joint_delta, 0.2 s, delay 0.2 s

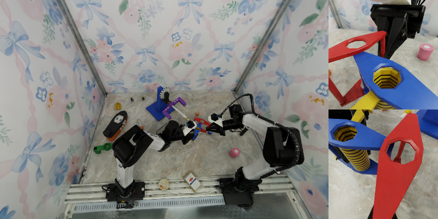R joints -3 91 55 -44 -53 -77, 296 -186 123, 15 80 -58, 98 -20 -2, 7. L joints -46 107 44 45 26 9, 271 -94 127, 25 -93 -26, -96 -27 1, 29. Camera -123 113 859, 62 -3 -78, -5 -100 1

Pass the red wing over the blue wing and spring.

R513471474517504523493 L500500500500500500471
